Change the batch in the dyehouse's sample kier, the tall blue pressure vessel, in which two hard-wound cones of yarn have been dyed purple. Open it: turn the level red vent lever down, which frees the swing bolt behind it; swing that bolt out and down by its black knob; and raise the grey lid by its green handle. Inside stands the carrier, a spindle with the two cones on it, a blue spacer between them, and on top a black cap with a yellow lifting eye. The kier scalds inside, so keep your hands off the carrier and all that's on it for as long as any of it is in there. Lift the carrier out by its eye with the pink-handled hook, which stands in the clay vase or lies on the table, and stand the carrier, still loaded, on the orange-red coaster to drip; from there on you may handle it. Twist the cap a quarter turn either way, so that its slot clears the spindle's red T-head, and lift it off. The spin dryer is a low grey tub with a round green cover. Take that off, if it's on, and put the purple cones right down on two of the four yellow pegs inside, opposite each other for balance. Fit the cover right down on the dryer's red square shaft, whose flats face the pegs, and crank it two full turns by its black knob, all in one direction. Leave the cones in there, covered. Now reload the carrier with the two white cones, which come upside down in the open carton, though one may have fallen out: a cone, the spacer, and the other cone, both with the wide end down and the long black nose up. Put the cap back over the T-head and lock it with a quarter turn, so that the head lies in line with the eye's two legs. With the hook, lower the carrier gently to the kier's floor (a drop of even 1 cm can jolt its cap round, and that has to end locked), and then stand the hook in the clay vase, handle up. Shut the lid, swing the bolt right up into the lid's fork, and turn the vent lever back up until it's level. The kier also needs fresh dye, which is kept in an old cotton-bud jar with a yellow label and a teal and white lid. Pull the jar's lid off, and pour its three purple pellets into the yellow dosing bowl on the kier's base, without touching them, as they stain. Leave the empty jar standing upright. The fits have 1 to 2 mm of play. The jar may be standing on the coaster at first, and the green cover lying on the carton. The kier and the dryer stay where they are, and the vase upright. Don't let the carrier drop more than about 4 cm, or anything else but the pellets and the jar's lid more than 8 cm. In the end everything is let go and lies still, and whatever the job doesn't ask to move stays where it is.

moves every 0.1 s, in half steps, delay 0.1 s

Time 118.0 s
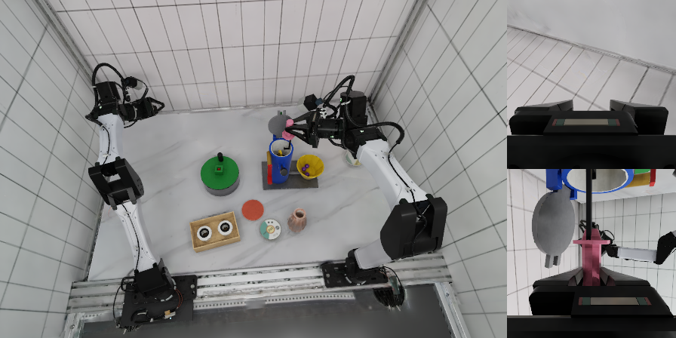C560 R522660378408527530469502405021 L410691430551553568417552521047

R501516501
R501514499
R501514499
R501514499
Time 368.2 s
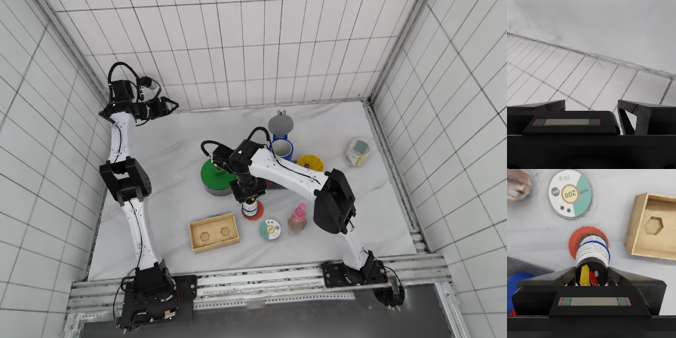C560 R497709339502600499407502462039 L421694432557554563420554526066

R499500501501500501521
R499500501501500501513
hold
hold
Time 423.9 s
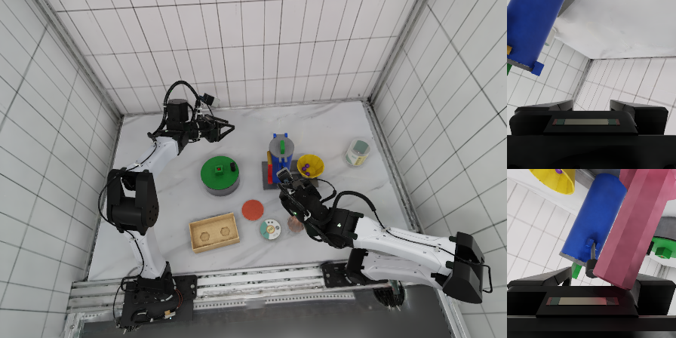C560 R528686347477540589418542460050 L477684400583535544444541573047

R481484510504496507500 L378554546455472511500
R484482507506496509500 L378552544455472508500
R487480507506498511500 L378554541455470505500
R487478507506498511500 L378558535453470504500
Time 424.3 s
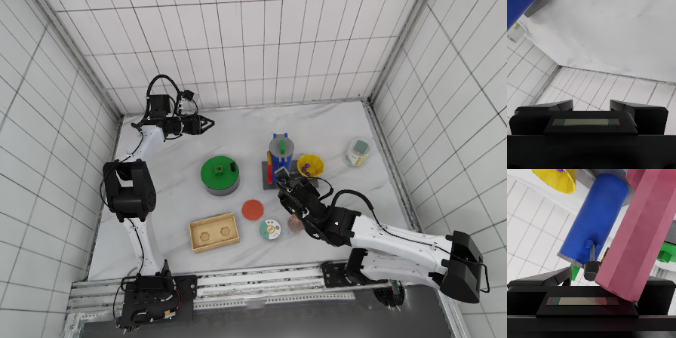C560 R527687348477541588420544459050 L458693411573548548432552552047

R489478506506498511500 L381564529452470499500
R489480506506498511500 L381566527451470498500
R491482506504498510500 L389566521453472495500
R493486504503500509500 L397562517456472495500
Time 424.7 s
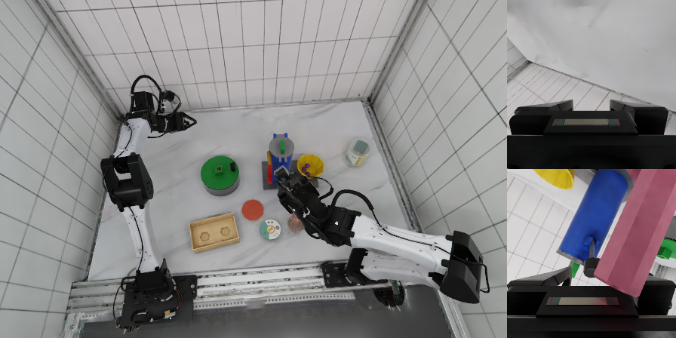C560 R526685349475539589419543459050 L438703420565558548425560529047

R496490501 L421548513468480495500
R497494500 L440532510477486497500
R499496499 L469512508489492497500
L486500503494496497500
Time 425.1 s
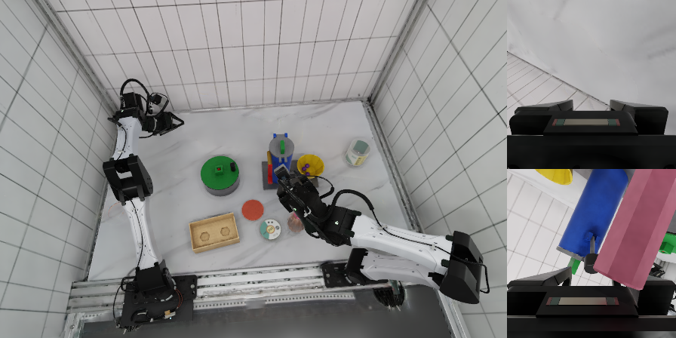C560 R526684349474537589418541459050 L424712425560564548423563512047

L494492497
L496490499
L497492497
L496494496
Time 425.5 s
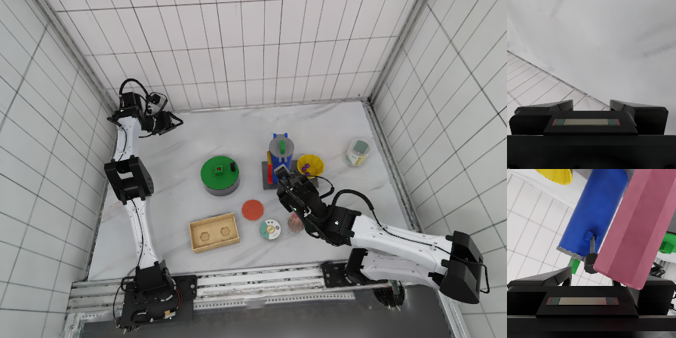C560 R526684349474537589418541459050 L424712426560564548423563511047

L496494496
L496494496
L496494496
L496496496
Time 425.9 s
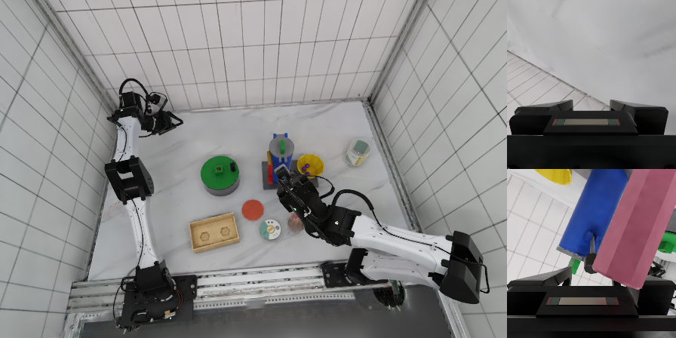C560 R526684349474537589418540460050 L424712425560564547424564510047

L497498497
hold
hold
hold
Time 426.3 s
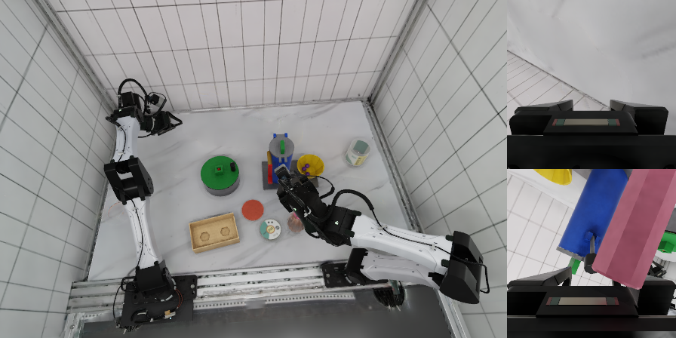C560 R526684349474537589418540460050 L423712425560565547424564510047

hold
hold
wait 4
R498500507
R494500511501498501500
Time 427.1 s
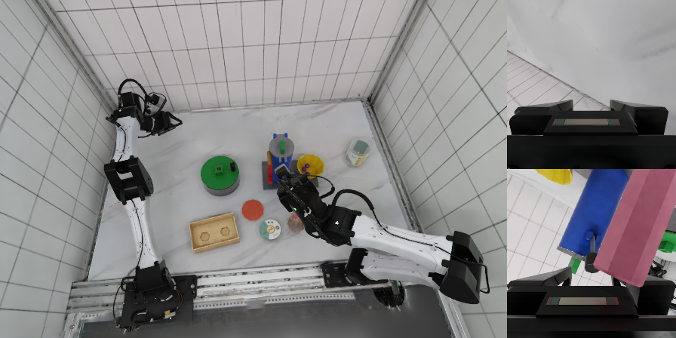C560 R526684349475537589418540460050 L423712425560565547424564509047

R490500513 L501496501
R487504515 L501494501
R483506517501494501500 L501494501
R483506520501492501500 L500494503
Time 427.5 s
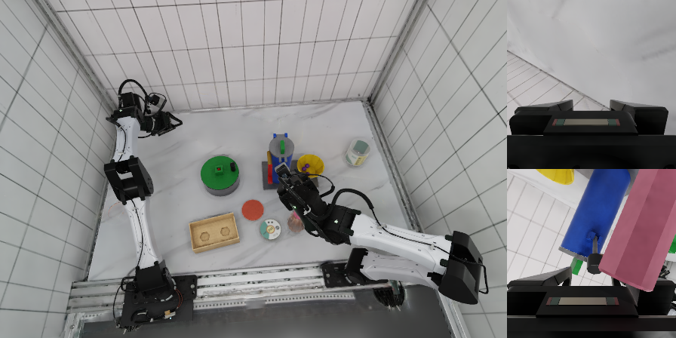C560 R526684351476537590417540461050 L423712425560565547424564509047

R480504520501492501500 L501496501
R481504515501492501500 L501496501
R481508512500492500500 L500496503
R484506515 L500496500
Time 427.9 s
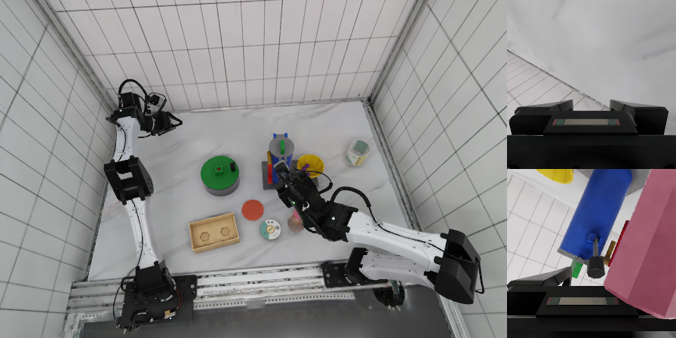C560 R525685353475537589417540460050 L423712425560564547424564510047

R486510517500496500500 L501496501
R486510517
R486508514
R486502511
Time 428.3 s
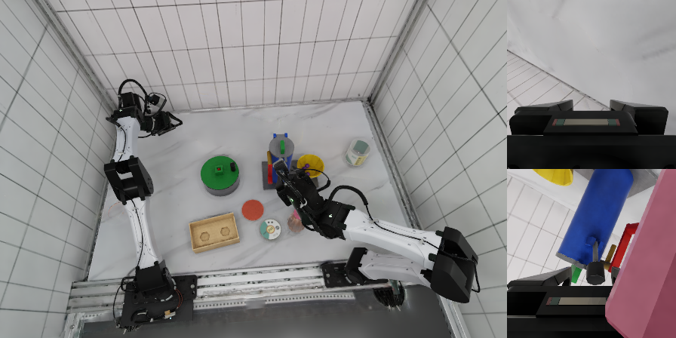C560 R525687355476539589418541460050 L423712425560564547424564510047

R487500507501494501500
R486502505503494500500
R487502504
R487502504
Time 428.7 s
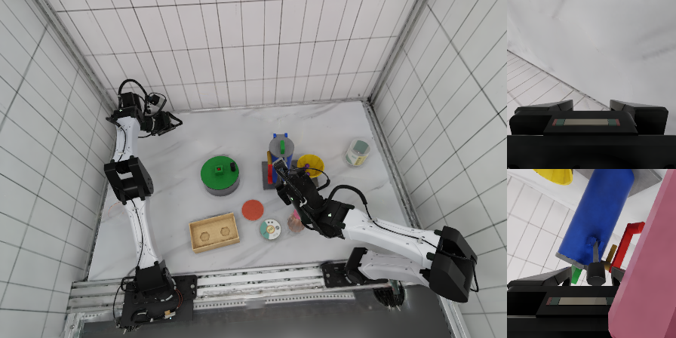C560 R525687356476538589418540460050 L423712425560564547424564510047

R491502503
R496502501
R499504501
R500506500
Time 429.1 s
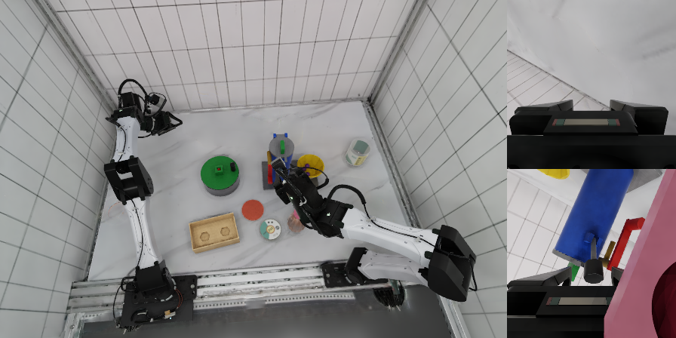C560 R523686357474537589418540459050 L423712425560564547424564510047

R501508499
R503508497
R503508497
R503508497
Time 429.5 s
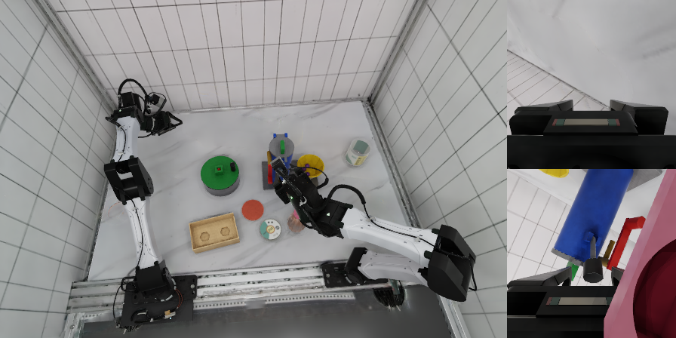C560 R523686357473537589418540459050 L423712425560564547424564510047

R501506499
hold
hold
hold
R501502499499500499468
